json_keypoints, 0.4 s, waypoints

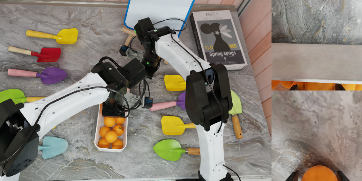R 429 -131 15, 7 3 -100, 88 -47 5, 47. L 263 -13 80, 6 -6 -100, -99 8 -7, 48. Camera -4 0 856, 38 -10 -92, -4 -100 9
{"right": {"points": [420.8, -133.9, 134.3, 399.2, -114.9, 13.0, 458.6, -146.7, 16.2]}, "left": {"points": [254.8, -5.8, 199.7, 228.6, -10.7, 77.8, 296.5, -16.1, 82.6]}}

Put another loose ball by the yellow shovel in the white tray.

{"right": {"points": [421.6, -131.9, 138.2, 406.6, -116.0, 17.0, 455.3, -141.7, 20.1]}, "left": {"points": [248.7, -2.9, 215.0, 218.4, -5.1, 93.9, 287.2, -11.0, 96.5]}}
